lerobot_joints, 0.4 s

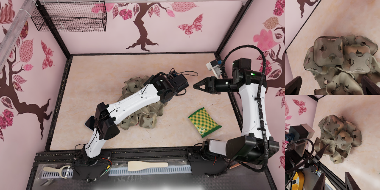R joints -14 74 81 -81 -54 -11, 258 -230 296, 35 74 -57, 24 -66 -71, 29. L joints -61 121 125 -79 -39 -14, 301 -40 228, 65 12 -75, -48 -69 -53, 93. Camera -126 47 917, 49 -2 -87, -4 -100 0
{"right_j1.pos": -13.9, "right_j2.pos": 74.4, "right_j3.pos": 80.5, "right_j4.pos": -80.6, "right_j5.pos": -53.7, "right_j6.pos": -10.9, "right_grip.pos": 31, "left_j1.pos": -61.0, "left_j2.pos": 120.5, "left_j3.pos": 124.7, "left_j4.pos": -79.3, "left_j5.pos": -38.9, "left_j6.pos": -13.9, "left_grip.pos": 100}

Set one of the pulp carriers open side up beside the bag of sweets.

{"right_j1.pos": -13.7, "right_j2.pos": 74.4, "right_j3.pos": 80.5, "right_j4.pos": -80.3, "right_j5.pos": -53.5, "right_j6.pos": -10.6, "right_grip.pos": 30, "left_j1.pos": -62.2, "left_j2.pos": 126.0, "left_j3.pos": 129.9, "left_j4.pos": -83.9, "left_j5.pos": -45.2, "left_j6.pos": -16.3, "left_grip.pos": 100}
